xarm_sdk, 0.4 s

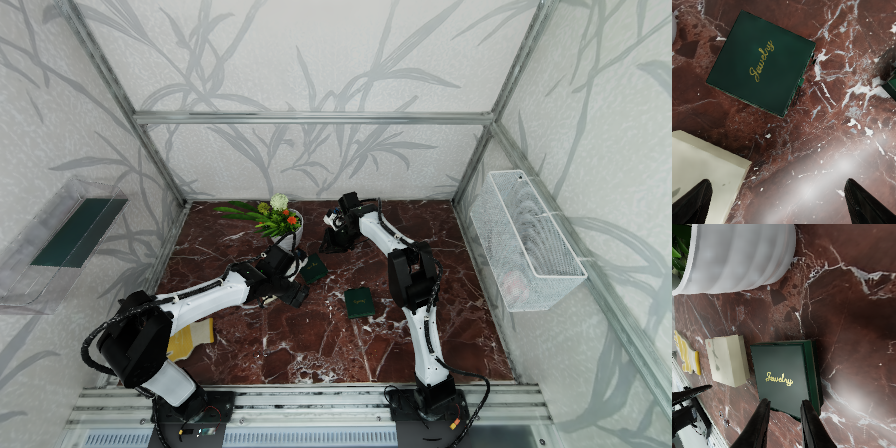R 437 -29 89, 1 63 -78, 26 -75 -60, 24. L 306 66 83, 39 -28 -88, -56 -83 2, 95. Camera -115 -59 905, 63 -1 -77, -1 -100 0
right.set_servo_cartesian([437.0, -28.9, 89.5, -142.1, -9.8, 11.5])
right.set_gripper_position(217)
left.set_servo_cartesian([305.8, 66.1, 82.6, 178.9, -28.5, -33.7])
left.set_gripper_position(848)

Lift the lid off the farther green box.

right.set_servo_cartesian([438.2, -52.2, 54.3, -130.0, -0.8, 11.8])
right.set_gripper_position(0)
left.set_servo_cartesian([366.5, 30.8, 89.8, 179.2, -32.2, -48.4])
left.set_gripper_position(850)
